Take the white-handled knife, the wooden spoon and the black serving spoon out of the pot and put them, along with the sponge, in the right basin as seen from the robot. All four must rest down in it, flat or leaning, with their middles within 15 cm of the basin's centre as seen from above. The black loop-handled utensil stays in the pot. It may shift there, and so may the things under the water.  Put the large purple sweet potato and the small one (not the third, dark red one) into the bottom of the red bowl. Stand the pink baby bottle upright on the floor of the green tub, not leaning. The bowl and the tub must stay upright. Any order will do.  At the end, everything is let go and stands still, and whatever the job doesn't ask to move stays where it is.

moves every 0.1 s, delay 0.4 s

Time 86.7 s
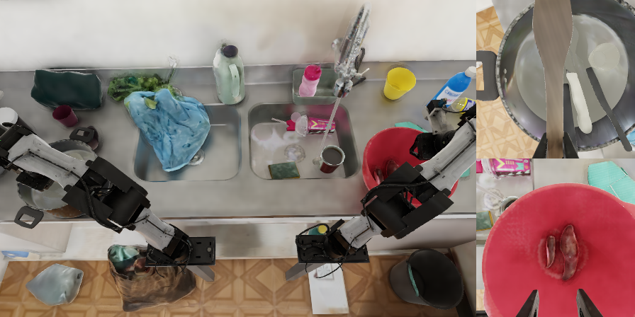C561 R616671347499593536600501499037 L362680334467594512534500594014

L546497512501516501490
L544493512502517503490
L543496510501517502490
L544499510501517501490
L544500510501517501490
L544501509500516501490
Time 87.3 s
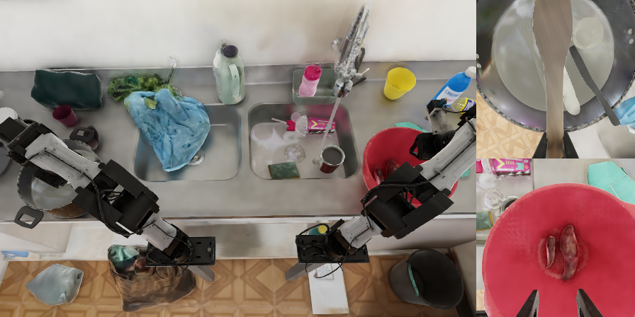C561 R616671347499593536600501499037 L374681338471595515546500589014

L545501508500516501490
L545503507500516501490
L544504506500516500490
L544505505500516500490
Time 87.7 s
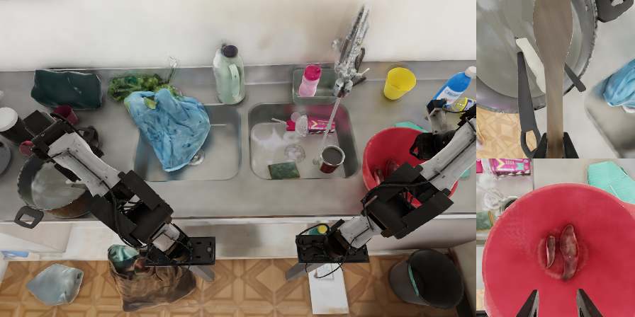C561 R616671347499593536600501499037 L387681343474594521561499579014

L544506506501516501490
L544507505501515501490
L543507506501515501490
L541506507501514501490
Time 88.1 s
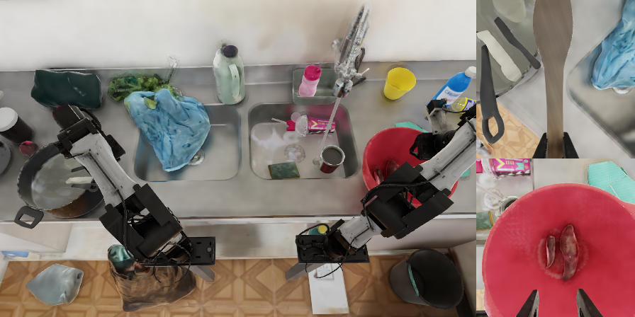C561 R616671347499593536600501499037 L401681347478594525574499568014

L539507507502513501490
L539507507502513501490
L539507507503512501490
L537507508503512502490
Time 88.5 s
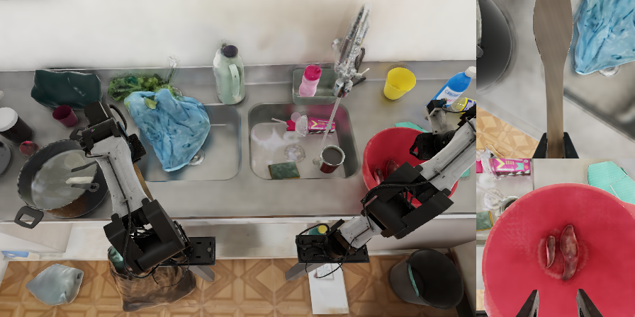C561 R616671347499593536600501499037 L416683351483594529585499552014

L537508508503511502490
L536508508503511502490
L535507508503511502490
L535508509503511502490
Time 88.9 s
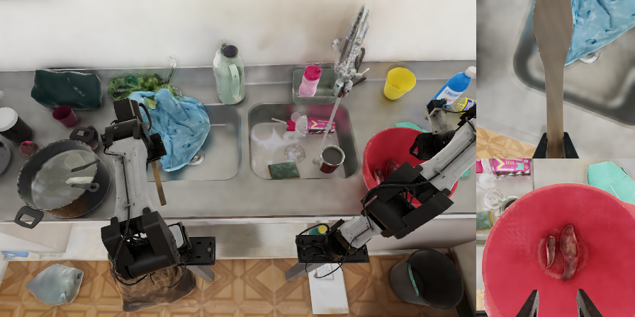C561 R616671347499593536600501499037 L430685354490594532594498535014

L535510510503511502490
L534512510502510502490
L535514510502511501490
L535513511502511501490
